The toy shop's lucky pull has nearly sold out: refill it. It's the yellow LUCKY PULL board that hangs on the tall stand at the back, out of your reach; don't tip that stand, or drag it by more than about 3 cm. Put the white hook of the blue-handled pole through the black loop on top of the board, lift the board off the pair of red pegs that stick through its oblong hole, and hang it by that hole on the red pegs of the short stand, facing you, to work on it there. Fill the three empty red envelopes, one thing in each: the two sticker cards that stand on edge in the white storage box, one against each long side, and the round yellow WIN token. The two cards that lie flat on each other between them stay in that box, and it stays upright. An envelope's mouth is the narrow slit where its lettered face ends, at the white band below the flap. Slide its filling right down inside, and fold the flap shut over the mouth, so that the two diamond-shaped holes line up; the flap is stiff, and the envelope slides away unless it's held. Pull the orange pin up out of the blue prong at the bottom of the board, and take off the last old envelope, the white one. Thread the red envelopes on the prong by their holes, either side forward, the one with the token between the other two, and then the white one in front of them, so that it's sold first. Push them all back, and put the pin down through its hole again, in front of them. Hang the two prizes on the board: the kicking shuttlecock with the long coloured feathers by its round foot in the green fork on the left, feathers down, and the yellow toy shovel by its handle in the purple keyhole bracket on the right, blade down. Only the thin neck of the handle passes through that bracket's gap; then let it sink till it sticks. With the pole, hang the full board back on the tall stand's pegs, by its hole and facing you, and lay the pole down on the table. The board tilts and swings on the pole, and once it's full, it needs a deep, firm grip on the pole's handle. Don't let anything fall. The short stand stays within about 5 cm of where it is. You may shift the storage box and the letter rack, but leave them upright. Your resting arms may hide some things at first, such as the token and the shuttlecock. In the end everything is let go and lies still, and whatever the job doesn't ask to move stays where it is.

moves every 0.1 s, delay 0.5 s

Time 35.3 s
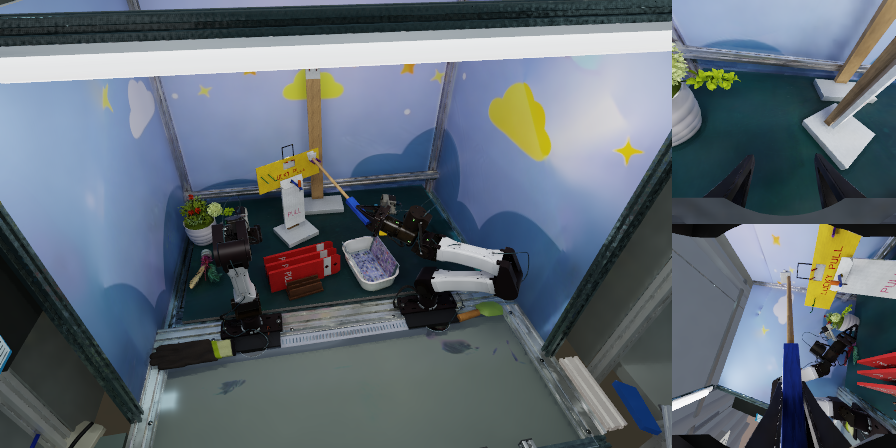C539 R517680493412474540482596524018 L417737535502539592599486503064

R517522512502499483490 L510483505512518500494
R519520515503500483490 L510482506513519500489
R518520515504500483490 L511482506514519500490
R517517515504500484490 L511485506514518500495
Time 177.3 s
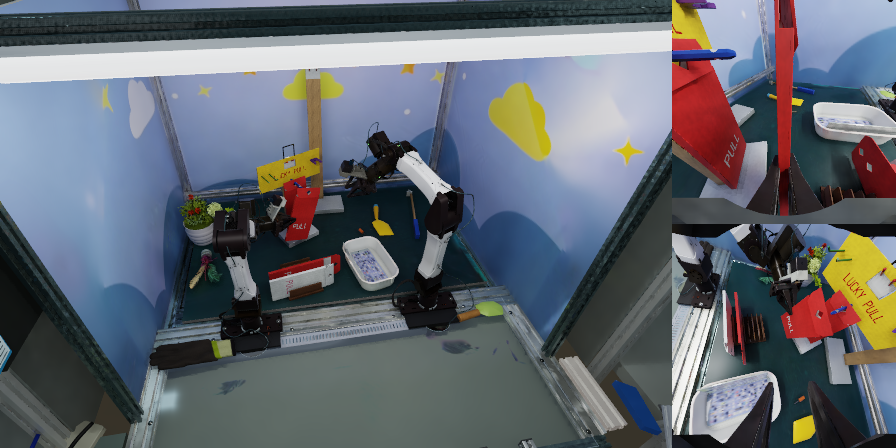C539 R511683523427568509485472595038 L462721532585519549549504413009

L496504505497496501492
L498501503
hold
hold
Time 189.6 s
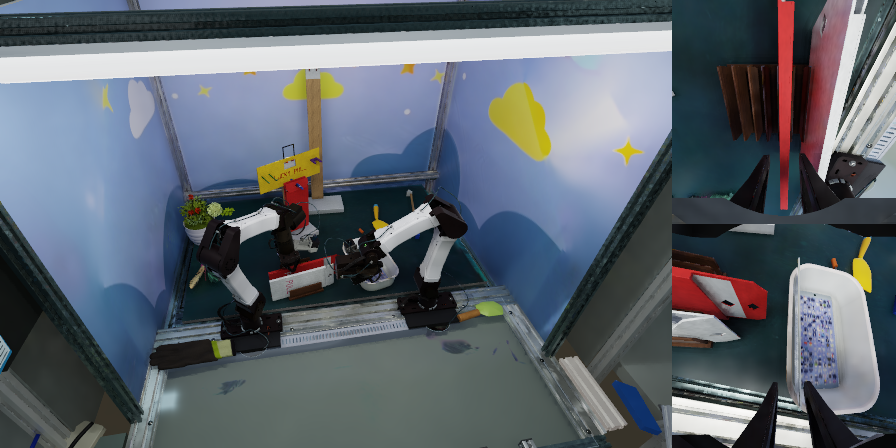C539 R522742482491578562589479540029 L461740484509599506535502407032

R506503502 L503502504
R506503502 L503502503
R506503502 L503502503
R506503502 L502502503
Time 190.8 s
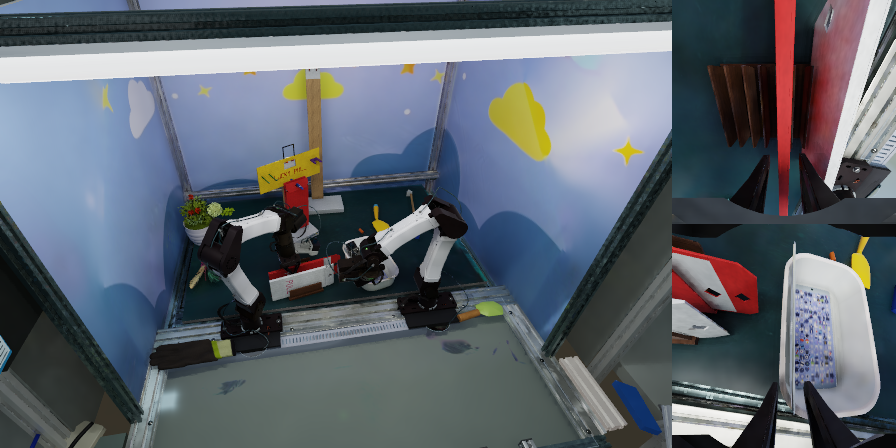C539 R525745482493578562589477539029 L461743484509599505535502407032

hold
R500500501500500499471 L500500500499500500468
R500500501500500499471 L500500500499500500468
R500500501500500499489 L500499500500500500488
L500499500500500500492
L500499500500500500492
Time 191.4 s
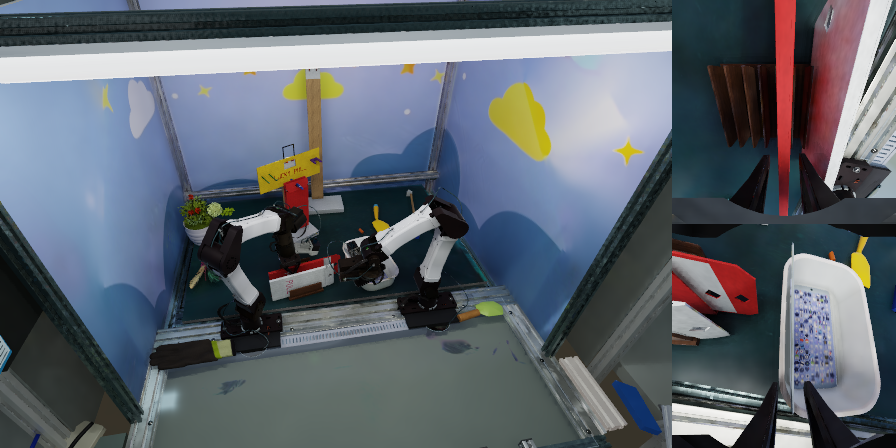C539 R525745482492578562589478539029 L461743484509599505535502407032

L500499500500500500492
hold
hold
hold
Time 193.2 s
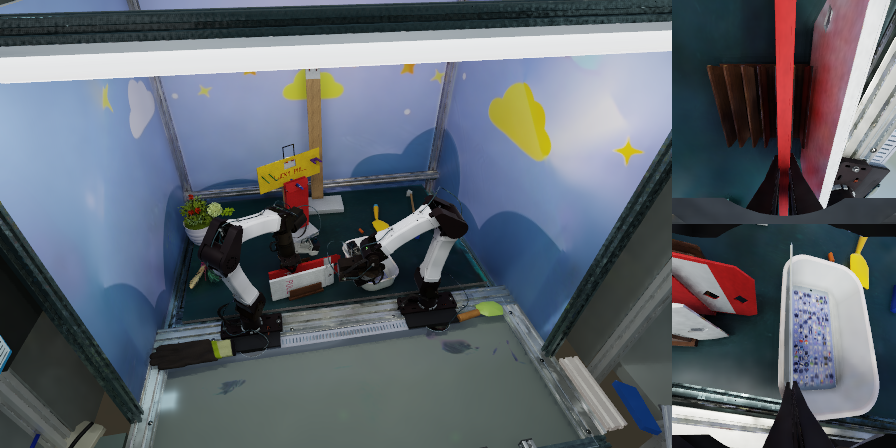C539 R525744483493578563589477539001 L461743484509600505535501407009

R511475501497493498500 L487478520504513489492
R517483503495492497500 L486480527506513488492
R519490503495492497500 L490484526507513489492
R522490503494489497500 L492486529507512489492
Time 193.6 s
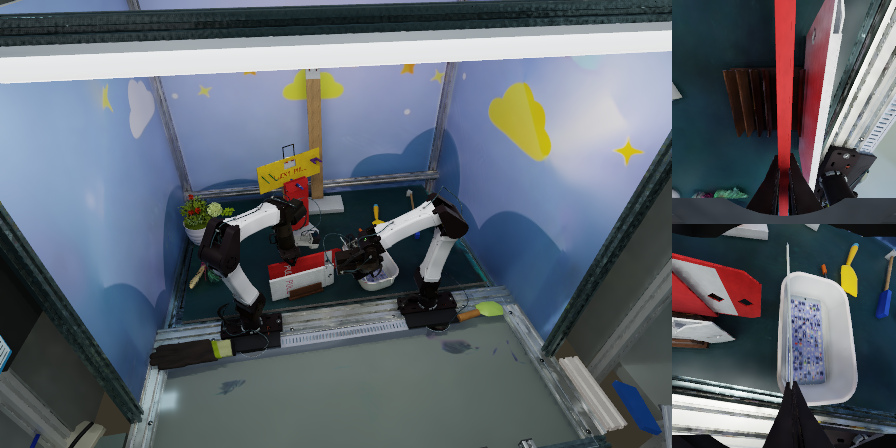C539 R523735482495578563589475539001 L462734485510599504532501405009

R526491503493486497500 L493487533508511489492
R523493503494487498500 L495489529507509490492
R526489504493485501500 L498493524506508493492
R528487506493483503500 L501497519504506495492
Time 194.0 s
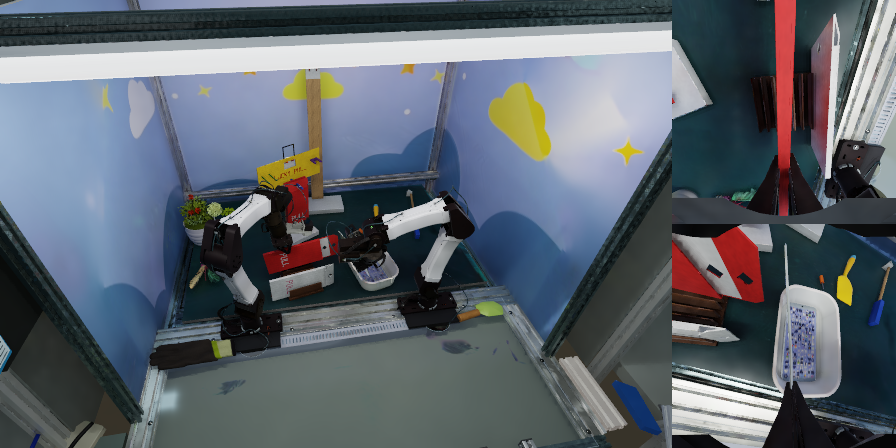C539 R525726483491579560586476544001 L457726492521597508526502404009

R524489504494485504500 L502499515503505496492
R524487504495481505500 L502500511502503497492
R523488503495477504500 L502499506502502497492
R516494502496481502500 L502498505503502498492
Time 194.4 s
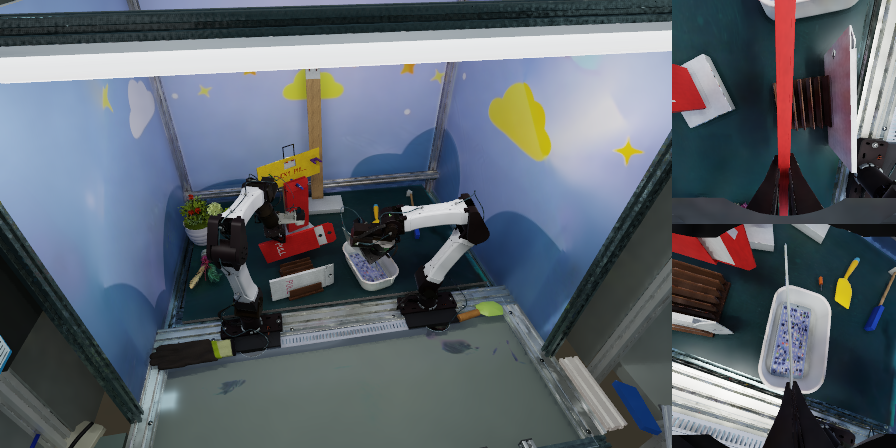C539 R532721486485582555582479553001 L453722501530595511521505402009

R511495498497476502500 L502498504503501498492
R507494495497470503500 L502499504502501498492
R509492500498468504500 L501499503
R504488497500463506500 L501499502
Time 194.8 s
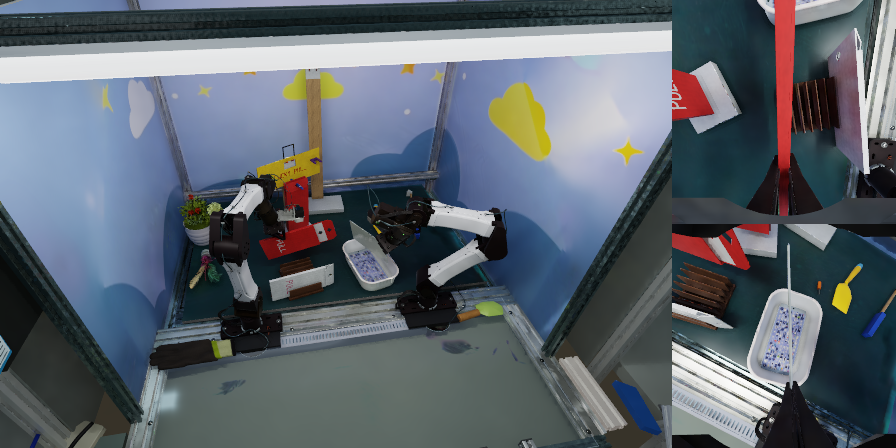C539 R543715490474583550578488561001 L453722505532594511518505402009

R492487494502455508500
R485487495503453509500
R479489498505452510500
R476489501506454511500
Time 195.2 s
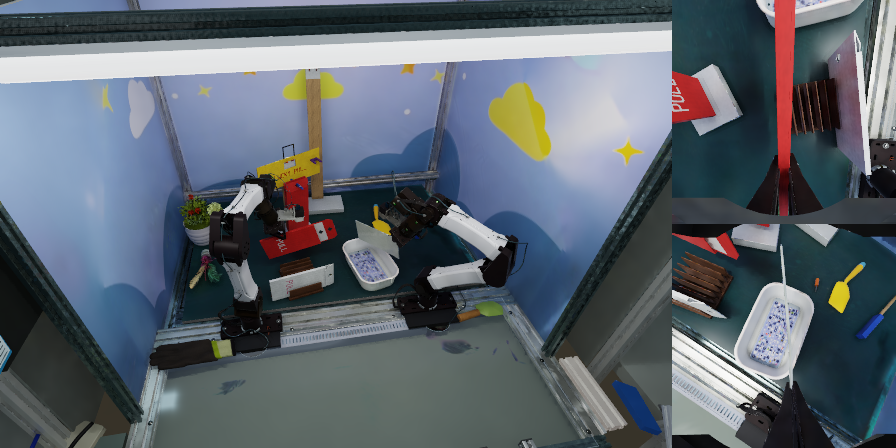C539 R553713494470585543572490568001 L453722505533594512517506402009

R471488507509456511500
R468487513511460512500
R464488521511466512500
R463488524511473511500
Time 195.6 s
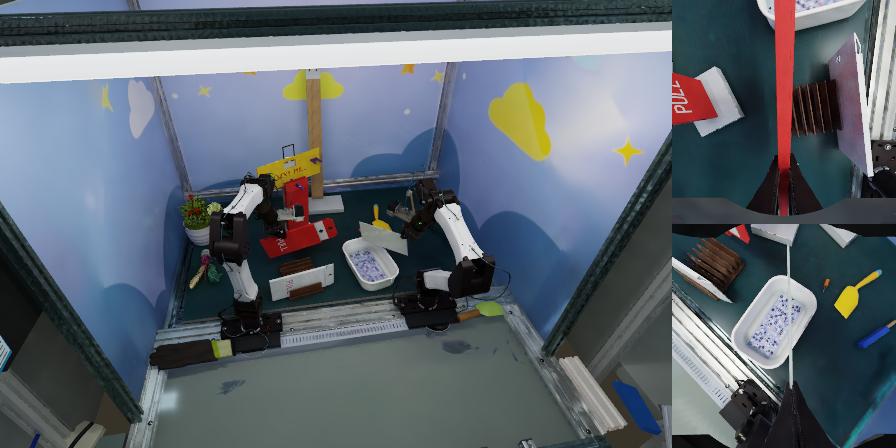C539 R558712496461586531554494584001 L454722506534593512517507402009

R465488524511479511500
R469489522509486510500
R473489518508491509500
R475490515506494508500
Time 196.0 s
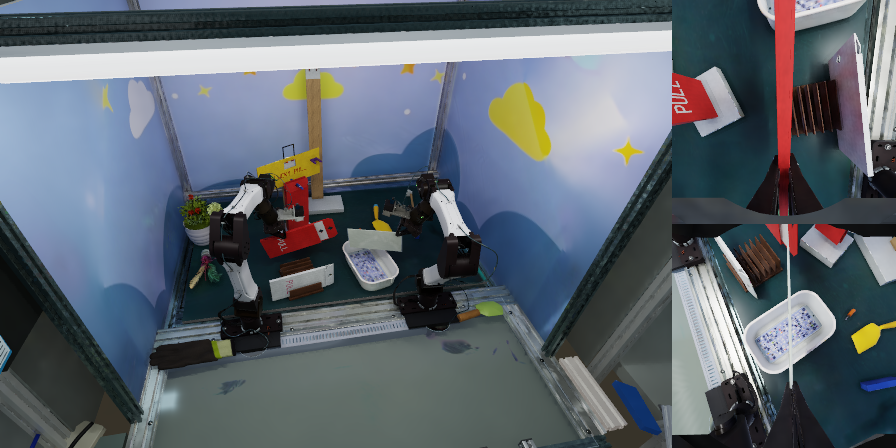C539 R553712499448584514520496598001 L454722506534593512517507402009

R477491513504496507500
R482491509503498507500
R483491507502499507500
R483492505501498507500
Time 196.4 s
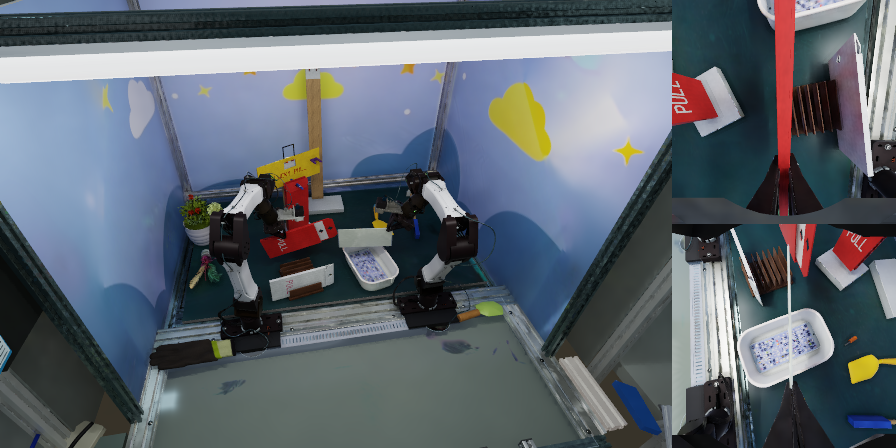C539 R547712506444582505501494600001 L454722506534593512517507402009

R482493504501498506500
R481493504500497506500
R481493504500498507500
R484492504501498506500
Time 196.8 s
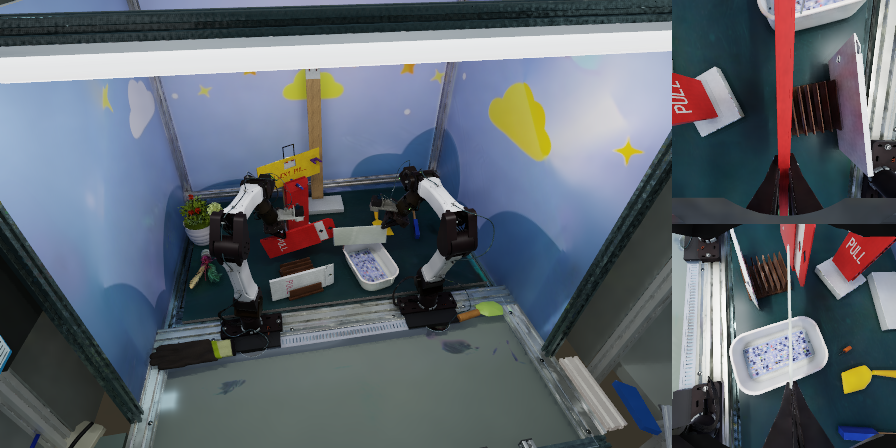C539 R542712510442582505496491600001 L454722506534593512517507402009

R487492502501499506500
R489491501502499506500
R490491501502499506500
R490492501502499506500
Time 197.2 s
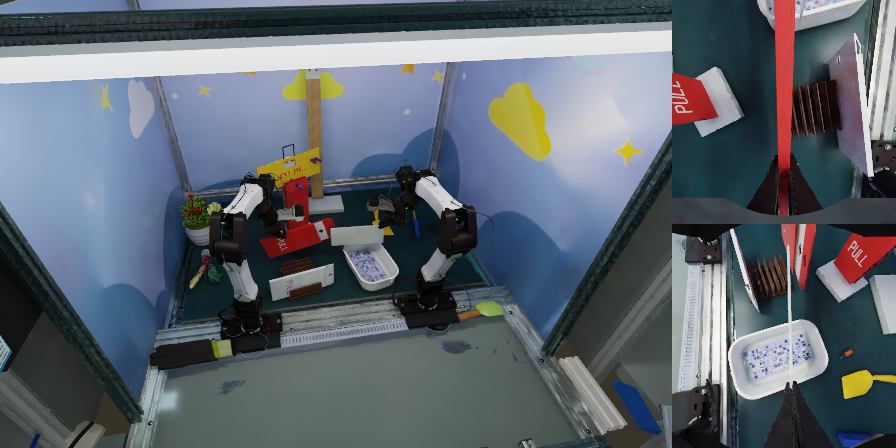C539 R540712510442581503495492600001 L454722506534593513517507402009

R490492501502499506500
R491492500501499506500
R493493500501499505500
R496495499501500504500
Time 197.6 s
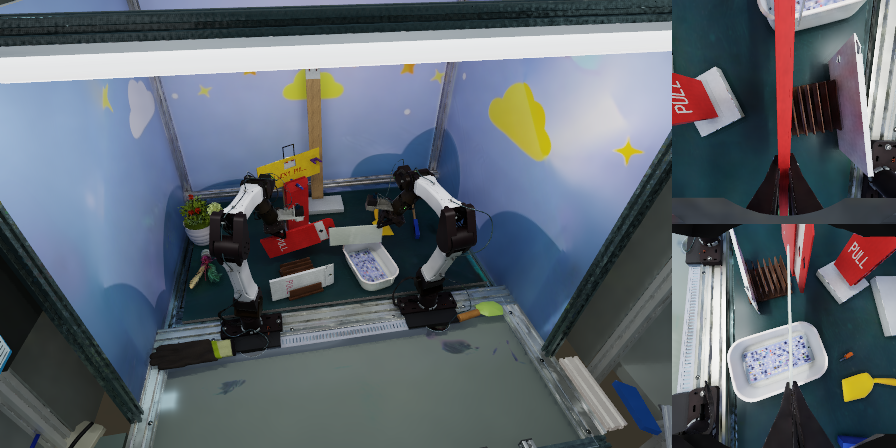C539 R538713511442581502494493600001 L454722506534593513517507402009

R498497499
R499498499
hold
R501503499
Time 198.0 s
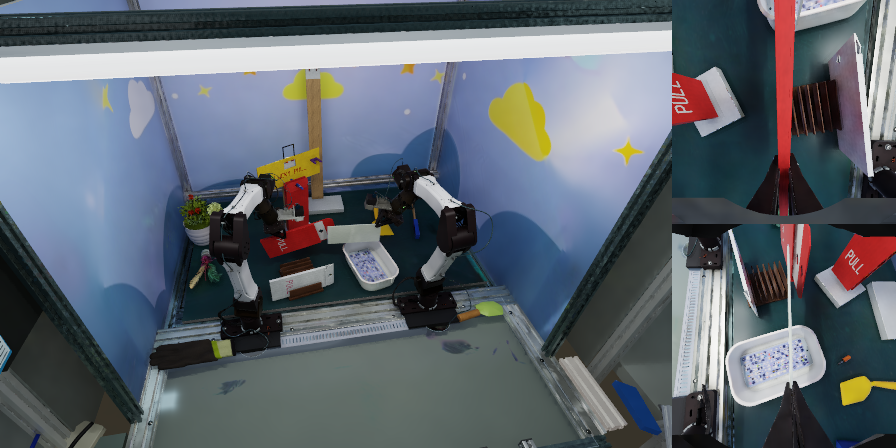C539 R537712511440580503494492599001 L454722506534593513517507402009

R501503499
R501503499
R501503500
R501503499
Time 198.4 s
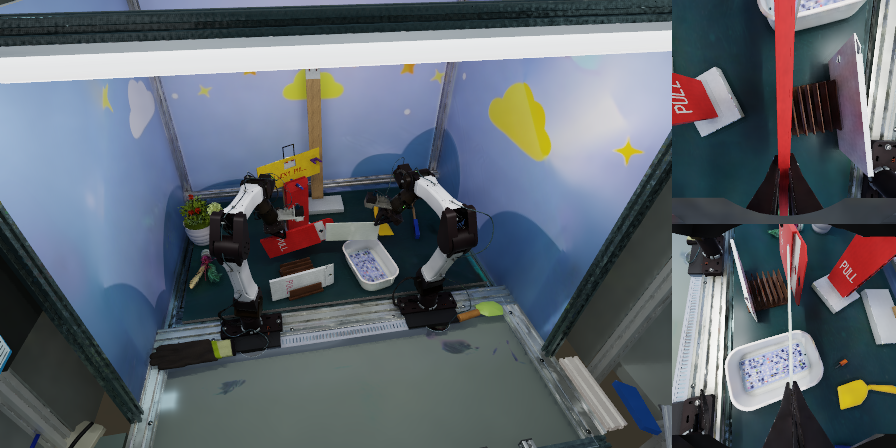C539 R536710511437577504494490599001 L454722506534593512517507402009

R501503500
R501503500
hold
hold
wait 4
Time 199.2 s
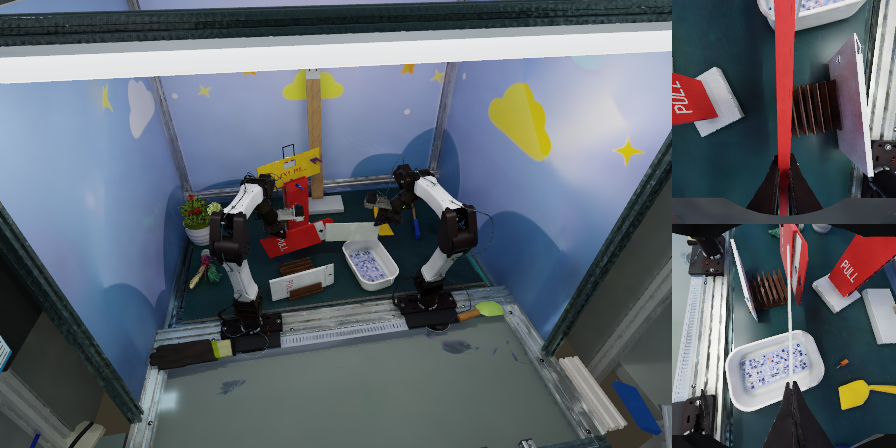C539 R536711511437578504494491599001 L454722506534593512517507402009

hold
R497499504498500500500
R493497507497499502500
R491496511497500502500
R490492513
R489491510
R489492508502500502500
R488495505
R487495505
R488496505501500501500
R489497505
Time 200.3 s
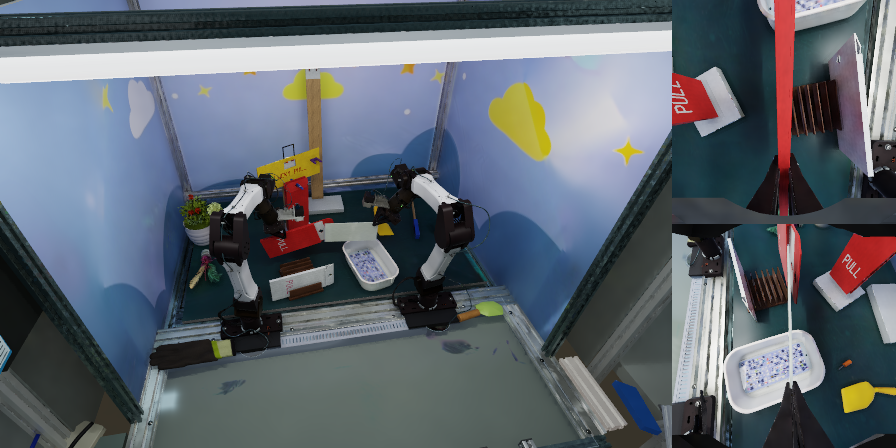C539 R534712514438578501494494600001 L454722506534593512517507402009

R491497505500500500500
R491497504501499500500
R491497503
R492496503501499500500
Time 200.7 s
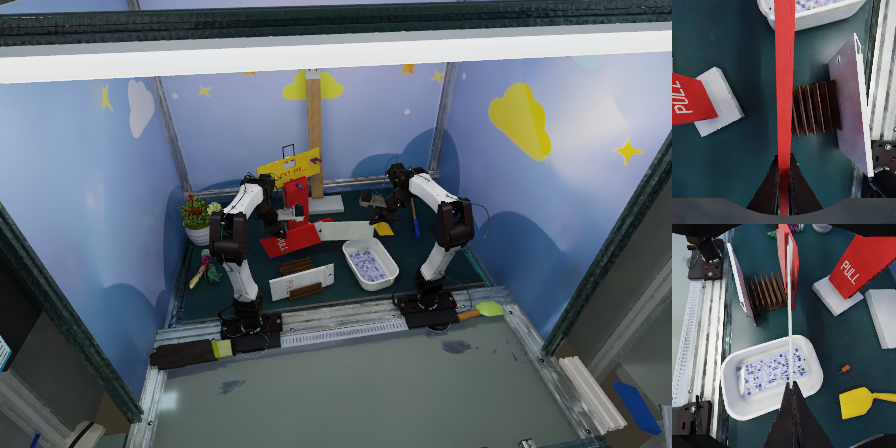C539 R531712515437577500493494600001 L454722506534593512517507402009

R494496503
R497496504
R498495504
R498495504
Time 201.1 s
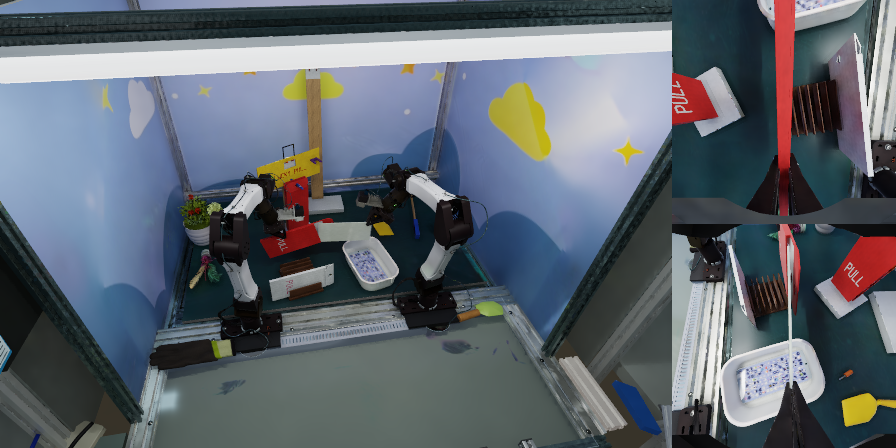C539 R529713515437577498492495600001 L454722506534593512517507402009

R498495504
R498496503
R499498502
hold
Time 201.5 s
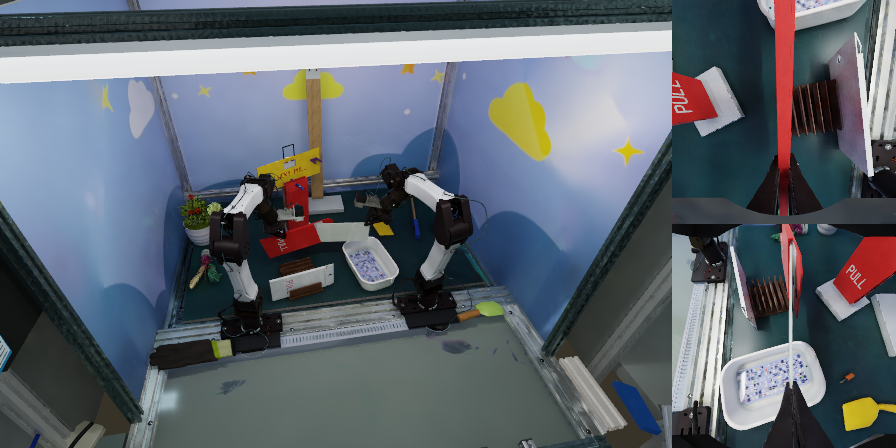C539 R527713514437577498491496599001 L454722506534593512517507402009

hold
hold
hold
hold
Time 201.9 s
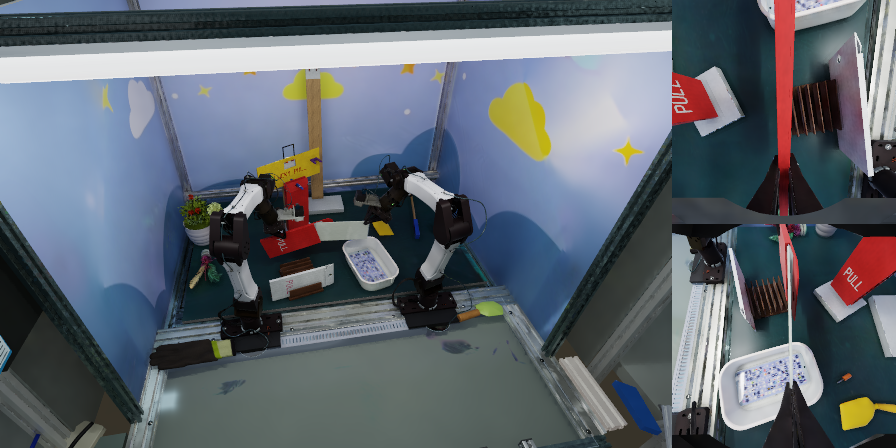C539 R527712515436577499491495599001 L454722506534593512517507402009

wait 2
R502503500
R504507500500498500500
R506509499498499497500
R508511497496500494500
R506507496497501491500
R504501495498500489500
R503497496499500487500
R502496497498501486500
R502497496498501487500
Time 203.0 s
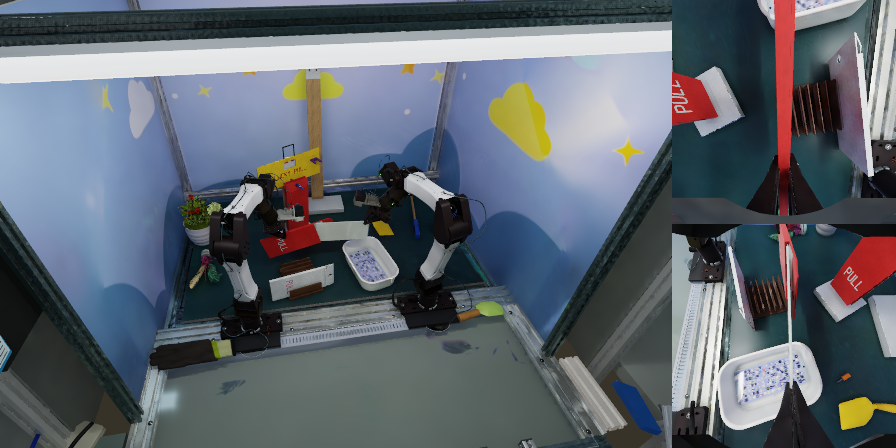C539 R527712516437578499491494599001 L454722506534593512517507402009

R502498495497502487500
R502499494497502488500
R502498495497502488500
R499497497499501490500
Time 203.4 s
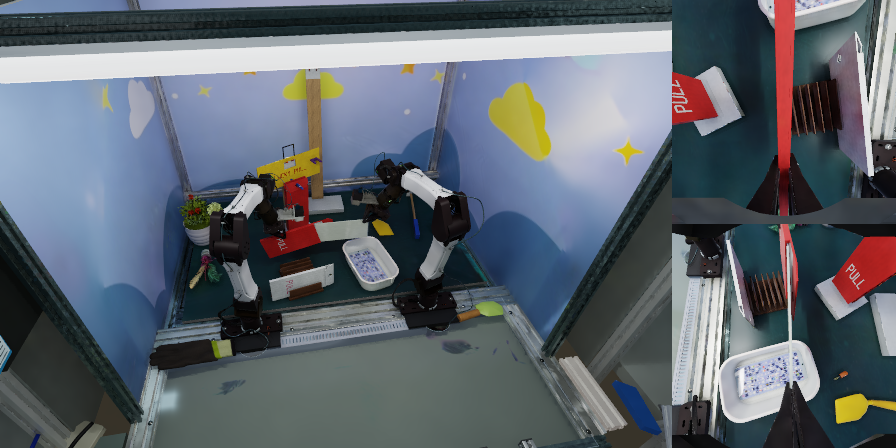C539 R526710516442582499489494599001 L453722506534593512517507402009

R496495500500500492500
R499498499500500494500
R502501499499501496500
R505504497498501497500
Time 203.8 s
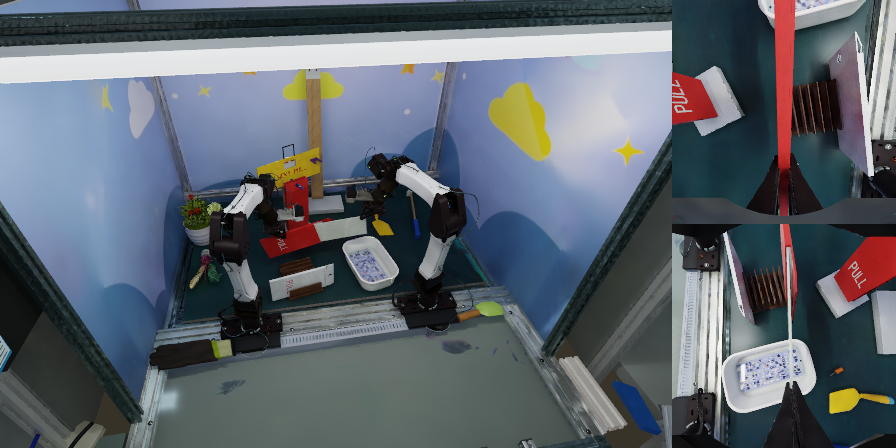C539 R523707516449586499488494599001 L453722506534593512517507402009

R505504497498501498500
R504503497
R504503497
R504503497
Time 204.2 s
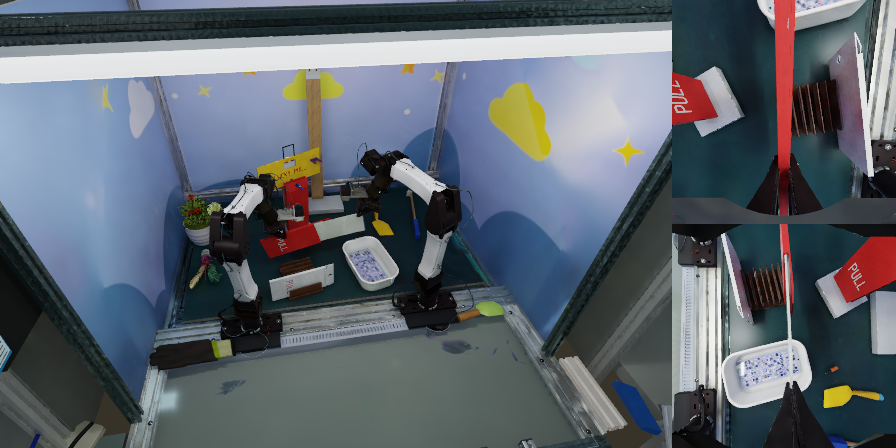C539 R520704517454589500486493599001 L454722506534593512517507402009

R504503497
R504503498
R503503498
R503503498
R502503498
R502503499
R502502499
R502501499
R502501500
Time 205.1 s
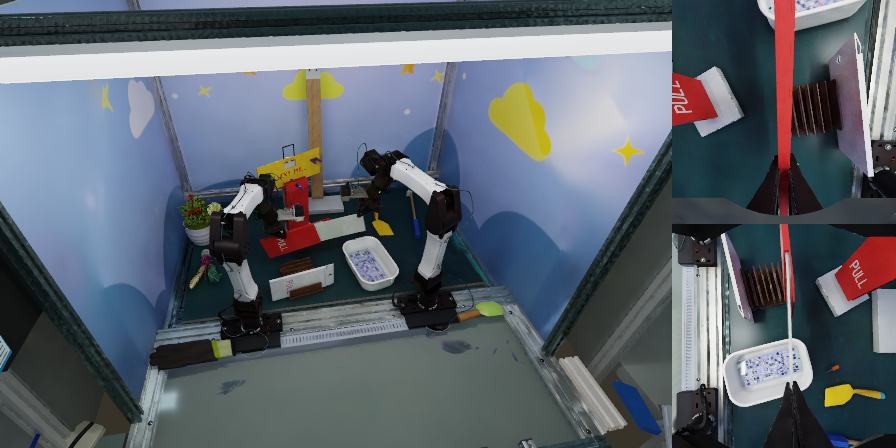C539 R521705516455589500487494599001 L454722506534593512517507402009

R502501500
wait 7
R495500501
R490500503501500499500
R486500505
R482500506
R476502507
R473504506501500500500
R477503507
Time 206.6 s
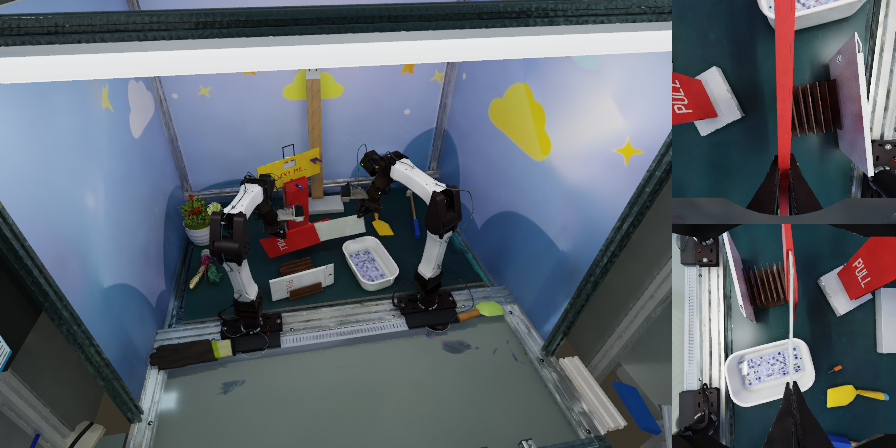C539 R521705516455590499487495599001 L453722506534593512517507402009

R477503508 L502499501
R479502508501500501500 L502499501
R478502507 L502499501
R479502507 L502499501
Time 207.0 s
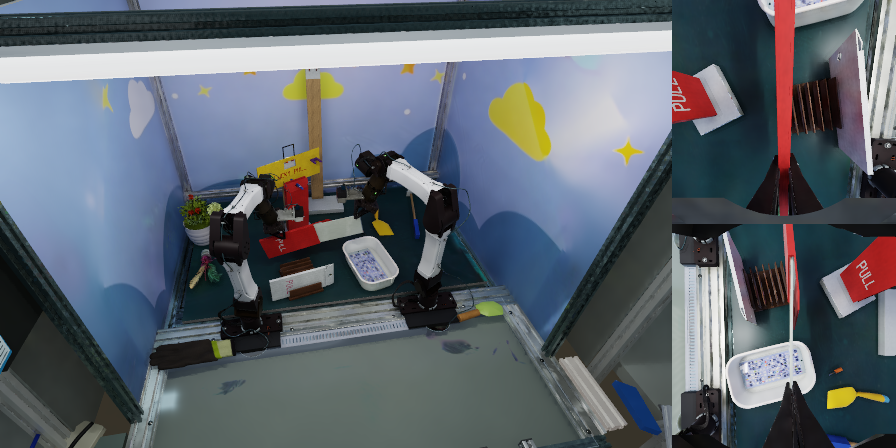C539 R517705515458591498486496599001 L453722506533594512517507402009

R481503506
R482503505500499502500
R481503505
R481504505499498501500
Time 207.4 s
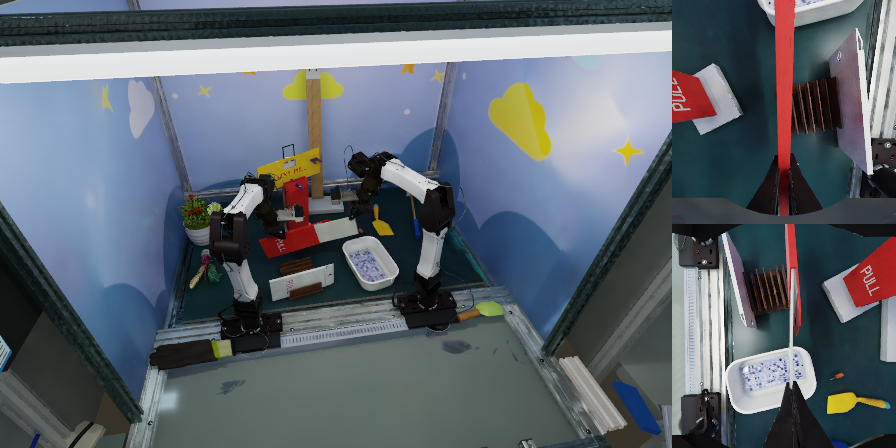C539 R513706514459591497485496599001 L453722506533594512517507402009

R483504504
R486503504
R489502503
R490502504
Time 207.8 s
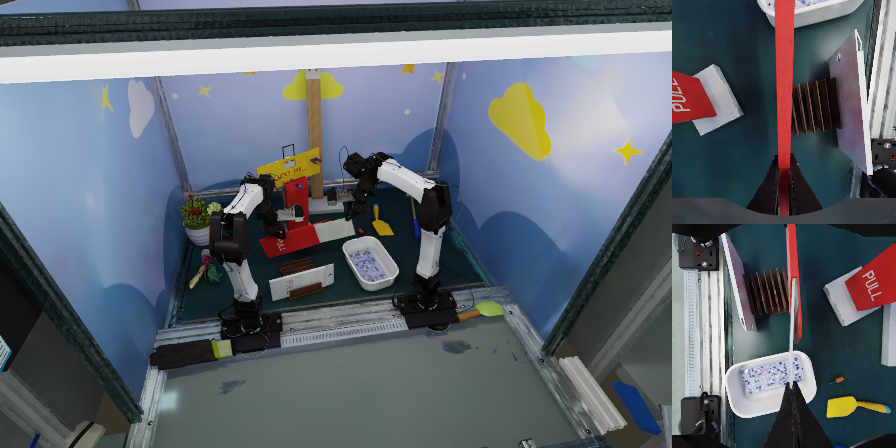C539 R510707514460591497484496599001 L453722506533594512517506402009

R490502504
R490502504
R491502503
R494502503
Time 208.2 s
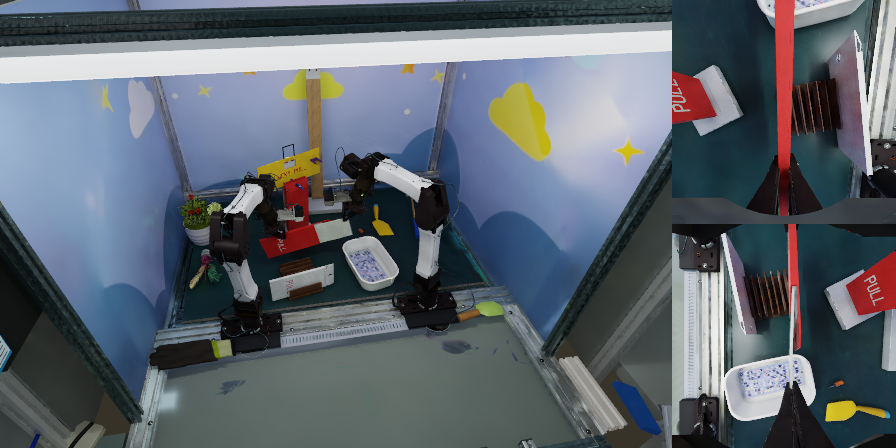C539 R508707514460592496483497598001 L453722506533593512517506402009

R496501502
R498501501
hold
hold
hold
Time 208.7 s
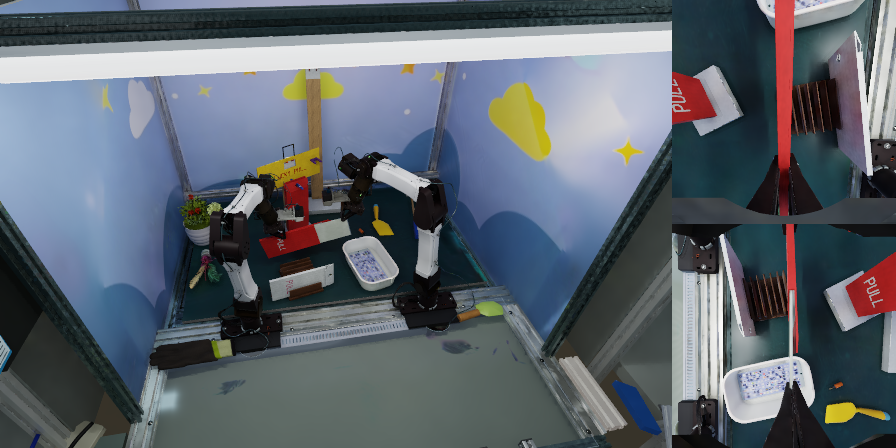C539 R506708515460592496483497598001 L453722506534593512517506402009

hold
hold
hold
R500500500500500500516
